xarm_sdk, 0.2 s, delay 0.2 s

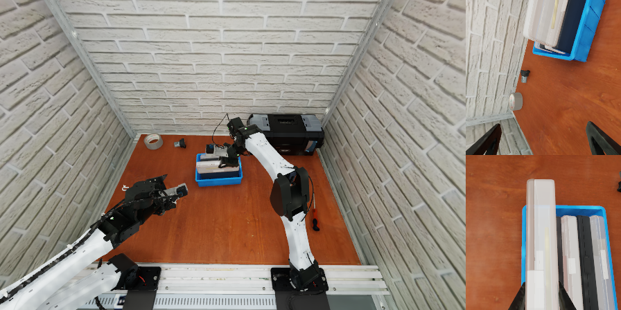R 414 -5 163, 1 57 -82, 99 10 8, 26. L 289 191 182, 83 -18 -52, -55 -31 -78, 87. Camera -48 -57 800, 63 0 -78, 0 -100 1
right.set_servo_cartesian([413.6, -5.3, 163.0, 174.2, -34.4, 98.7])
right.set_gripper_position(238)
left.set_servo_cartesian([288.5, 191.4, 182.3, -123.9, -20.8, -88.5])
left.set_gripper_position(792)

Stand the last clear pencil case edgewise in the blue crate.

right.set_servo_cartesian([408.7, -6.1, 154.0, 176.9, -34.2, 97.1])
right.set_gripper_position(0)
left.set_servo_cartesian([293.9, 187.8, 207.2, -120.7, -24.4, -89.3])
left.set_gripper_position(789)
